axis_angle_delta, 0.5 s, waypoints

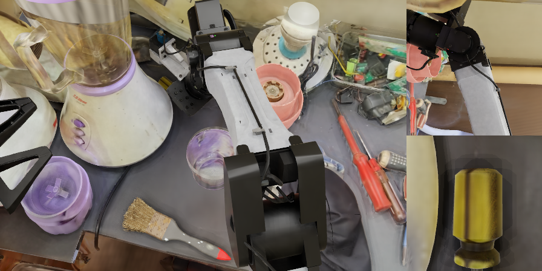R 527 92 15, 22 36 -91, 82 -57 -3, 6. L 283 205 298, 77 -61 -18, 10 -16 98, 94. Camera 123 -1 666, 45 6 -89, 14 -99 0

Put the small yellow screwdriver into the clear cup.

right position: 0.4 -0.5 1.8; rotation: -0.83 0.55 0.04 0.7; gripper: 0.0
left position: 0.0 0.0 0.0; gripper: 9.5
